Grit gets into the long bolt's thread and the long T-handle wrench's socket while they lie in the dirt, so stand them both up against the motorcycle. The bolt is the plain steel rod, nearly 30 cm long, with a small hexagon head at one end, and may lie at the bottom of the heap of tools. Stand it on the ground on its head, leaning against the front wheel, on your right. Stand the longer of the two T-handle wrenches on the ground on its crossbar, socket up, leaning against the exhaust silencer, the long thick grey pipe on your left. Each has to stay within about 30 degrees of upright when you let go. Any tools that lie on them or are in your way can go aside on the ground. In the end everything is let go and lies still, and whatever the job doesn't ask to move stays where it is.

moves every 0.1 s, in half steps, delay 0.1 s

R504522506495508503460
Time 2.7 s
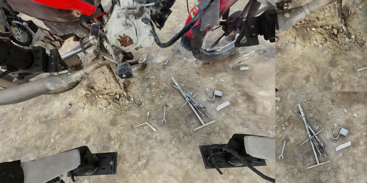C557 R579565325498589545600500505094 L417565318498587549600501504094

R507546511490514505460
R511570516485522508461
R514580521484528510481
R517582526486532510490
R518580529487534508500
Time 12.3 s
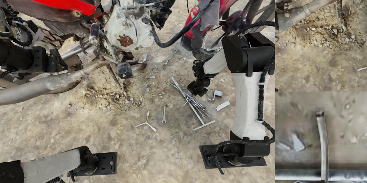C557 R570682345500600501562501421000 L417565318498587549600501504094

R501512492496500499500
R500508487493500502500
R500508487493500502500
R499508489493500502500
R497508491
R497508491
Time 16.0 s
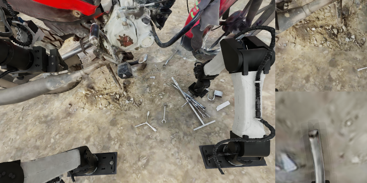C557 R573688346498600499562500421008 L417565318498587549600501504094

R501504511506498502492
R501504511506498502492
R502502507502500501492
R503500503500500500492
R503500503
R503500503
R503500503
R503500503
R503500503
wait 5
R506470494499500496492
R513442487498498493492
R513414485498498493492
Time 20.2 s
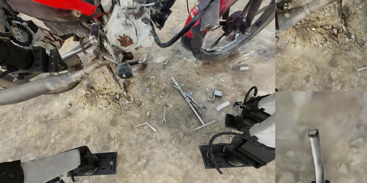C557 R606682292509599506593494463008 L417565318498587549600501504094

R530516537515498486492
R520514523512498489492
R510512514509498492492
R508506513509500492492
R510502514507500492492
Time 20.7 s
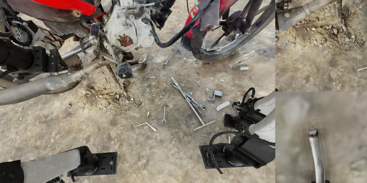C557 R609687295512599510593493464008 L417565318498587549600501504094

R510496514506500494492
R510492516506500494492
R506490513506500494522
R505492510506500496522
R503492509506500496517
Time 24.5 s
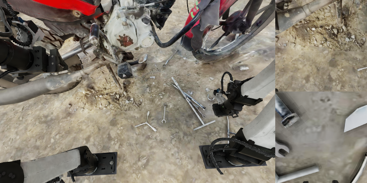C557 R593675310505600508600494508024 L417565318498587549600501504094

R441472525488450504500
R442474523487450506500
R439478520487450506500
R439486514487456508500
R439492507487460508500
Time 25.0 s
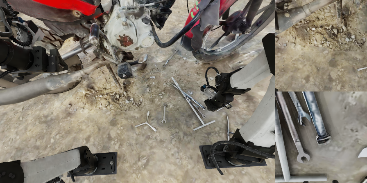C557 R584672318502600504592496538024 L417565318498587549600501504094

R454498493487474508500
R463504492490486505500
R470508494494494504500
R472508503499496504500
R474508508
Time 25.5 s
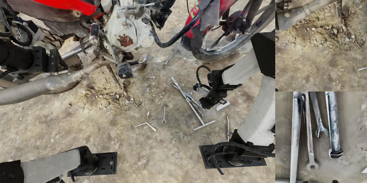C557 R578672321500600501586499551024 L417565318498587549600501504094

R477504511503500505500
R482500511505502504500
R483498507505502504500
R488496498501502503500
R490496491
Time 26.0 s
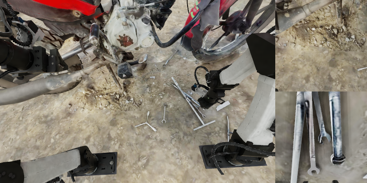C557 R577673322500600501585500552024 L417565318498587549600501504094

R492496485496502501500
R496494482
R494494481
R494494481
R492494480
R492494480
R492494480
R492494480
R492494480
R494494481
R496494486
R497492497
R497492501
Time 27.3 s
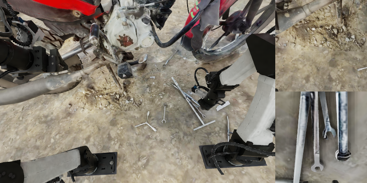C557 R576674319500600498585501552024 L417565318498587549600501504094

R497492501
R497492501
R497492501
R497492501
R497492503
R497492503
R497496503
hold
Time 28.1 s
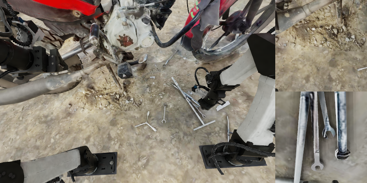C557 R576673319500600499586501551024 L417565318498587549600501504094

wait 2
R495524503503500497500
R494546506506500496500
R496550507508500496500
R500560506506502496500
R504556508506502496500
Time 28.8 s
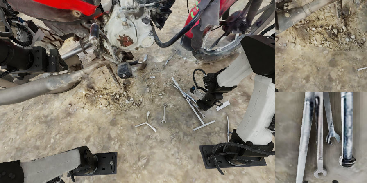C557 R575677319500600500586500552024 L417565318498587549600501504094

R504550512506500496500
R505544510505500497500
R506538515506500496500
R506536515506500496500
R506536515
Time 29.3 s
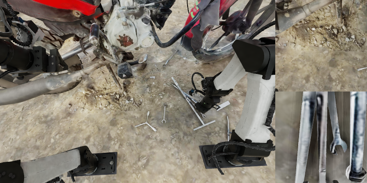C557 R574683318500600500586500551024 L417565318498587549600501504094

R506530515
R507530517505500497500
R506530519506500496500
R506528519505500497500
R507524517505500497475
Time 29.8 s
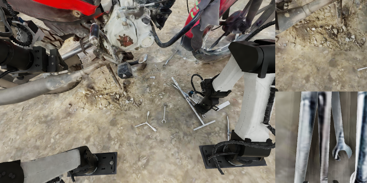C557 R574686318500600500586500551024 L417565318498587549600501504094

R507518517505500497475
R507518517505500497492
R507518517
R508518515
R508518515
R506516513501500498500
R506516508496498501500
R506516508
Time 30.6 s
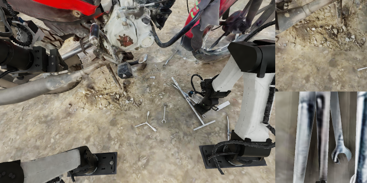C557 R574686319500600500586500551000 L417565318498587549600501504094

R506516502
R504518493494498500500
R506518489494498500500
R504518493
R504518493
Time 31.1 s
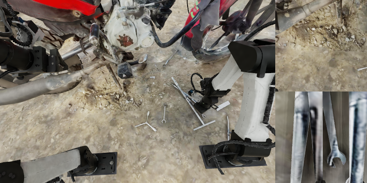C557 R574686320500600501586500551000 L417565318498587549600501504094

R504518493
R504518493
R504518493
R504516495
R504514495
R504514495
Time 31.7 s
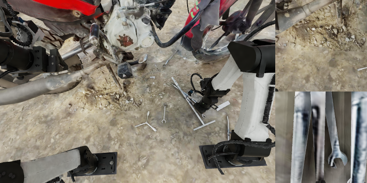C557 R574686320500600500586500551000 L417565318498587549600501504094

R506514496
R506514496
R504514495
R504514495
R504514495
R504514495
R504514495
R504514495498498499524
R504514495498498499524
R502514494498498499517
R494514487
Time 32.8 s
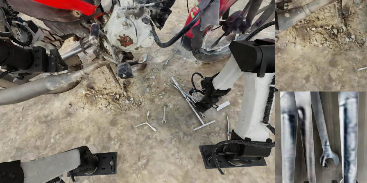C557 R576686321501600500586499551023 L417565318498587549600501504094

R494514487
R494514487
R497518489
R499522491496496499500
R501526492494496498500
R501530492494496498500
R503534492
R503538491
R501536490498496499477
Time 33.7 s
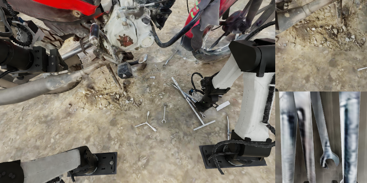C557 R576686321501600498586500551023 L417565318498587549600501504094

R501536490501496498477
R506532496502496494492
R500500500500500500500
R500500500
hold
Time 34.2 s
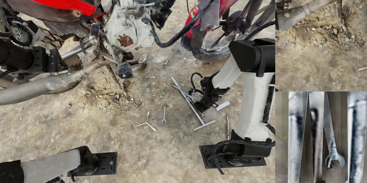C557 R575686321499600497586503551000 L417565318498587549600501504094

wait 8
R500500500
hold
hold
hold
hold
hold
R500498500500500500522
R500498500500500500522
R500498500500500500516
hold
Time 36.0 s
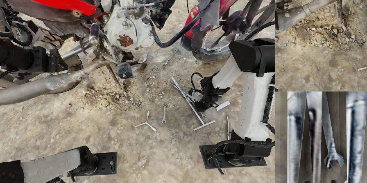C557 R575686321499600497586503551021 L417565318498587549600501504094

R499506502502500501500
R499512504504500499500
R499514504
R500514506
R499512508506500500500
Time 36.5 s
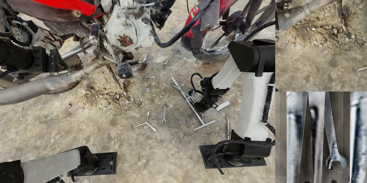C557 R575687320499600496586503551022 L417565318498587549600501504094

R501512511506500500500
R501514511506500500500
R499510510506500500500
R500506513506500500500
R500500513504500499500
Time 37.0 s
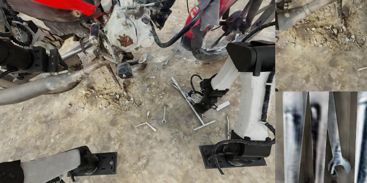C557 R575689320499600496586503551022 L417565318498587549600501504094

R499494508502500501500
R499494508
R499494508
R499494508
R499494508
R499496508
R499496508
R499496508
R499496508
R499496508
R499496508
R500496506
R499496504
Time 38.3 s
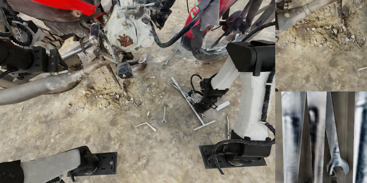C557 R575689320499600496586503551022 L417565318498587549600501504094

R499496504
R499496504
R499496504
R499496504
R499496504
R499496504
R499496504
R501496504
R501496504502500501478
R501496504502500501478
R501496504502500501492
R501496504502500501493
R501496504502500501493
R501496504
R501496504
R501496504
R501498503
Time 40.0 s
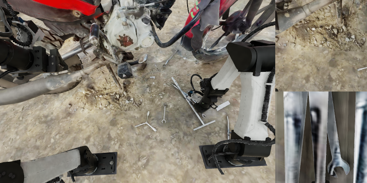C557 R575689320498600496586504551008 L417565318498587549600501504094

hold
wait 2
R504480487495500496493
R506458475491502495493
R504436476492502493493
R501426477492502493493
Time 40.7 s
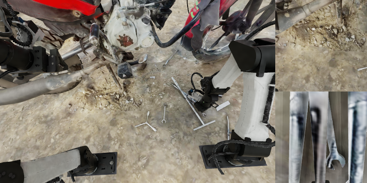C557 R575686321498600496586503551008 L417565318498587549600501504094

R476454477488506492493
R452486474482512490493
R432508465479516487493
R427510472480522485493
R434514476483528482493
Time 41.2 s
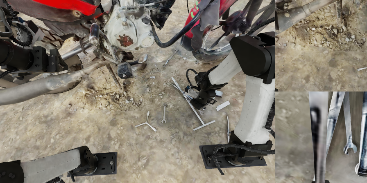C557 R565676320499600494586504550008 L417565318498587549600501504094

R439516476482530479493
R437528467478530484493
R437536460477528488493
R464534463480524491493
R483548475487518494493
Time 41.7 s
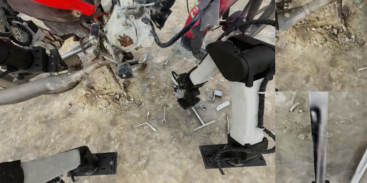C557 R550676320502599488591503541008 L417565318498587549600501504094

R494558487495514496493
R494566498499510497493
R495566503501508498493
R495558509503506499493
R495546509
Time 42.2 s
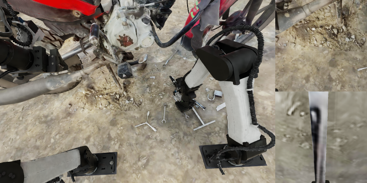C557 R548684318502599484593504536008 L417565318498587549600501504094

R497542503
R498542499
R499540496
R500534494
R499528496
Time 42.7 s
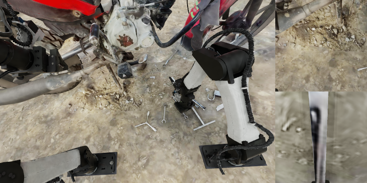C557 R548687319502599485593504535008 L417565318498587549600501504094

R499526496501504498517
R499526496499504497517
R500526494499504497514
R501526492
R501526490
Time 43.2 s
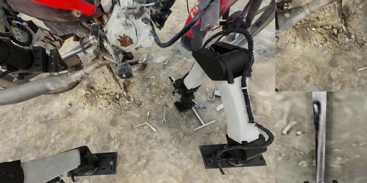C557 R548687320501599486593504535023 L417565318498587549600501504094

R501526490
R508516488497502495500
R517508487497500491500
R515508486497500491500
R513510485497500491500
R511510485496500492500
R511510485496500492500
R513510485496500492500
R511510485496500492500
R511510485496500492500
R511510485496500492500
R511510485496500492500
R511510485496500492500
R511508485496500492500
R513508485496500492500
R513508487496500492500
R511508487496500494500
R511508487496500494500
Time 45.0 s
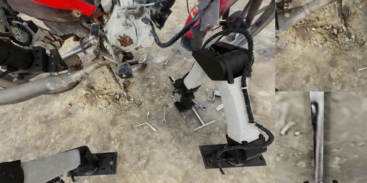C557 R548687320502599487594503535024 L417565318498587549600501504094

R509508486496500494500
R508482494499500497500
R507458504500500500500
R518438510506500502500
R527424521513500504500
R542432525521500507500
R551444525526498511500
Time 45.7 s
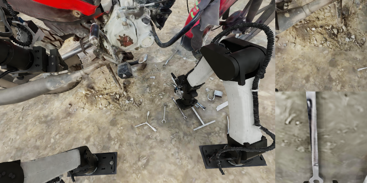C557 R550679322501600490594503534024 L417565318498587549600501504094

R552460528532496513512
R547468543541494516512
R536478556546494515506
R530484562547492516500
R515498556537490514500
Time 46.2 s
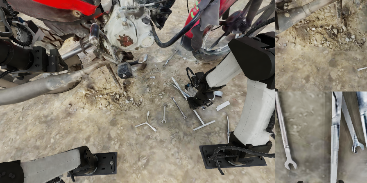C557 R563673322497600504595502531035 L417565318498587549600501504094

R503506547529490514500
R496510539522490511500
R493516527516492509500
R496518513508494507500
R494518506504496506500
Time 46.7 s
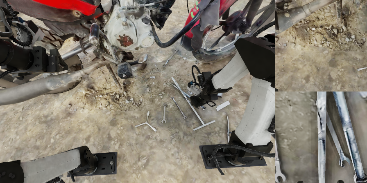C557 R565674326492599515594502534035 L417565318498587549600501504094

R494512506504496506500
R497502516508498503500
R501494523508500501500
R501494523508500501500
R499494523508500501500
R498494525508500501500
R498494525508500501500
R498494525510500501500
R498494525510500501500
R498494525510500501500
R498494525508500501500
R498494525508500501500
R497494522508500501500
R497494522508500501500
R499494523508500501500
R499494523508500501500
R499494523508500501500
R499494523508500501500
R499494523508500501500
R497494522508500501500
R497494522508500501500
R498494520506500502500
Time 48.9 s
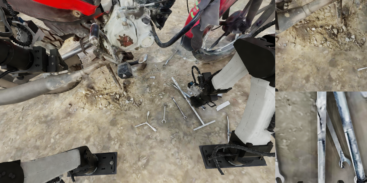C557 R565674327492598515594502534035 L417565318498587549600501504094

R498494518506500502500
R499496516
R498496512
R498496512
R498496512
R498496512
R498496512
R500496513
R501496511
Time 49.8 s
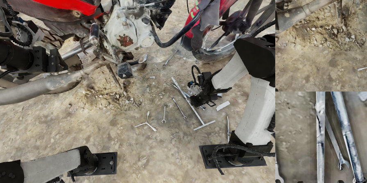C557 R565674328492598517594502534035 L417565318498587549600501504094

R501498509
R500498506
R500498506
R501498504
R501498504
R501498504
R501498504
R501498504
R501498504
R501498504
R501498504
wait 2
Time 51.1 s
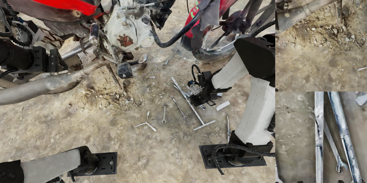C557 R565674329492598518594501534035 L417565318498587549600501504094

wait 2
R497526501503502497496
R497550503504504495500
R498552499504502495500
R498564487
R499556491
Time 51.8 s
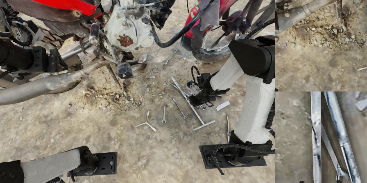C557 R565678330492597521594500534032 L417565318498587549600501504094

R499548491
R499544489497502495500
R499540491
R499540489497502495500
R501538485495502496500
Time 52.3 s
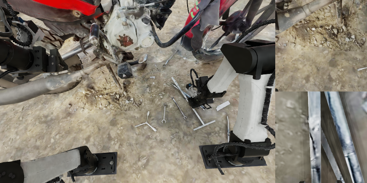C557 R565684331492597523594500534032 L417565318498587549600501504094

R501536484493502496500
R501534484493502496500
R502530482493502496500
R501526477493502496500
R501524477493502496500
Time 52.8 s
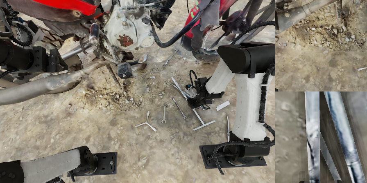C557 R565687332492597523594500533032 L417565318498587549600501504094

R501522477493502496500
R502524475493502496468
R502522475491502495468
R506524475492502493488
R506524475492504493490
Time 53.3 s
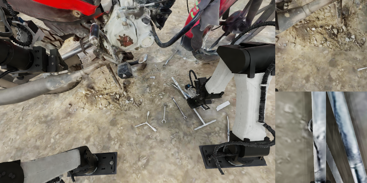C557 R564687332491597524594500534011 L417565318498587549600501504094

R506524475492504493490
R506522475492504493490
R505514472491502497490
R506508470488502498490
R506508470488502498490
R501508471488500498490
R502508473488500498490
R502508473488500498490
R502508473488500498490
R502508473488500498490
R502508473488500498490
R502506473490500499490
R502506473490502499490
R502506473490502499490
R502506473490500499490
R502506473490500499490
R502506473490502499490
R502478480492500497490
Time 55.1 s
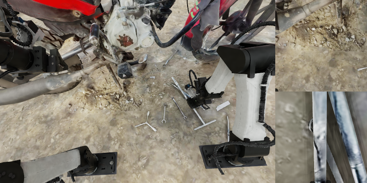C557 R564687332491597523594501534011 L417565318498587549600501504094

R501450485494500498490
R501424492498500499490
R500404506
R495396522514498502490
R489396526518496504490
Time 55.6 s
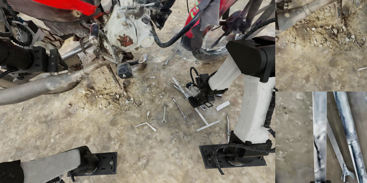C557 R564677329491598517594502534011 L417565318498587549600501504094

R477402520521488507490 L508512496494500492460
R464408513522480511490 L516524490489500484460
R442426504526466517490 L528542484480500472479
R422438500528454524490 L541560478473498462500
R406456497531446527490 L547576471464498455500
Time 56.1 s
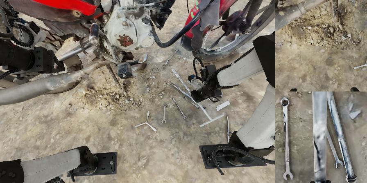C557 R562661330488596525592502540011 L419566317503589546600496503055

R400466503534442530490 L552580469462496450500
R399468511540442532490 L555576468461496447500
R396464523546442534490 L557574466461496445500
R393458526549440535490 L560572465462496443500
R391456525551438536490 L562570464462494443500
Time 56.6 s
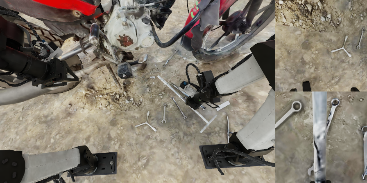C557 R549661322469592522576509565011 L426580313526592528595471507055

R389450518551438536490 L564566464462494443500
R389448510549438535490 L564562464462494443500
R388442501549438537490 L564556464462494443500
R389436497548438539490 L562554466462494443500
R391428493549438542490 L562548466462494443500
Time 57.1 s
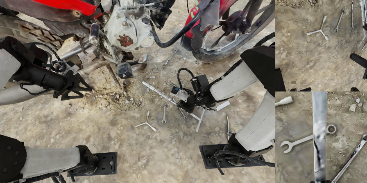C557 R535659319451584522550506586011 L436594308552585509583447518055

R393420492548440545490 L560546465462492443500
R394408495551442550490 L559540467462494443500
R396398497551444555490 L559536469464494444500
R402388504553448562490 L559532469464494444500
R407380507551450567490 L559530467463492446500
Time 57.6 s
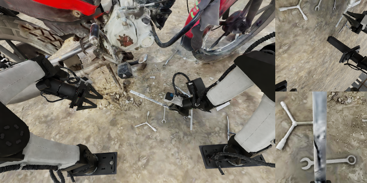C557 R523654313434573517524500597011 L445606303574567493565432535055

R413376501551450569490 L559526469463492446500
R418378492551448569490 L558524471465492446500
R421386476552444566490 L562520470463492446500
R426396463553442562490 L567516469462492448500
R427410447553440557490 L573508471463490454500
